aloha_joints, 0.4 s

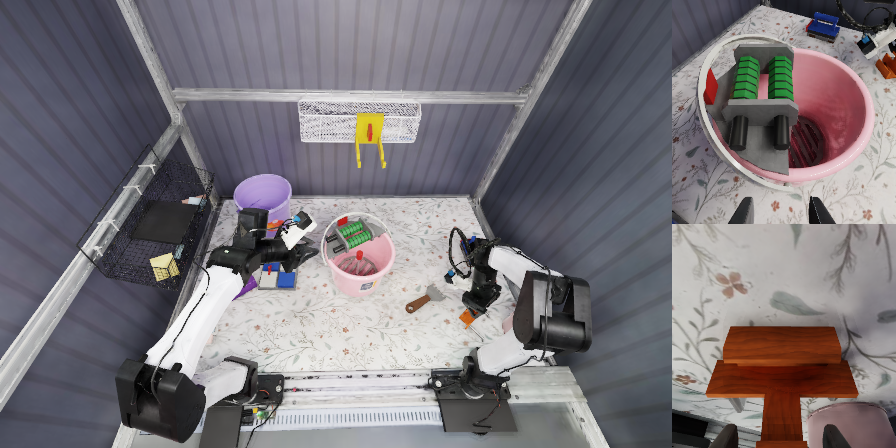R joints -10 90 53 -65 14 -49, 192 -381 64, -24 -19 -95, 63 -78 0, 46. L joints -15 66 60 -33 40 28, 287 123 273, 42 -76 -50, -88 -48 0, 31. Camera -141 71 878, 64 -2 -76, -2 -100 1
[-0.257, 1.158, 1.043, -0.579, 0.690, 0.493, 0.33, -0.178, 1.572, 0.925, -1.137, 0.249, -0.854, 0.50]

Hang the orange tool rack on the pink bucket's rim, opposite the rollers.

[-0.259, 1.140, 1.012, -0.520, 0.703, 0.511, 0.76, -0.179, 1.571, 0.926, -1.137, 0.249, -0.854, 0.00]
